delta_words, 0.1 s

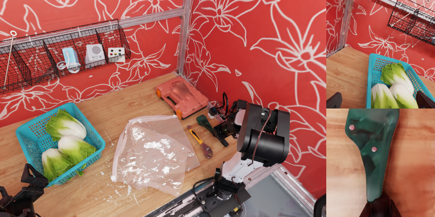R 267 727 487, -20 91 36, 88 -1 48, 22. L -431 528 191, -59 3 80, 74 -36 56, 94. Camera 742, 1 75 67, 100 -1 0

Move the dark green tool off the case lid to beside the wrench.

R left 1 near 2 tipleft 1 open 20 L right 0
